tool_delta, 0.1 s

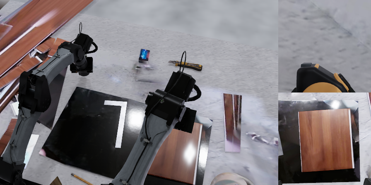R 100 722 458, 13 89 44, 96 0 -29, 92. L -268 969 896, -5 90 43, 100 3 5, 51. Camera 1035, 0 79 61, 100 0 0

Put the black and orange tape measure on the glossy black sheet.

R500500500 L484500450499505498459
